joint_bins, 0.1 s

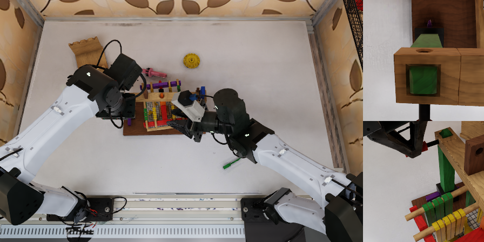R joints 38 78 41 10 -35 -7, 246 7 192, 23 90 -37, 94 -30 -15, 35. L joints -32 93 81 -72 -9 -32, 276 164 165, 17 7 -98, 1 -100 -7, 12. Camera 7 -18 856, 33 0 -94, 0 -100 0

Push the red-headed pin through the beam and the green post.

128 128 128 128 128 128 86 135 124 123 136 139 133 0
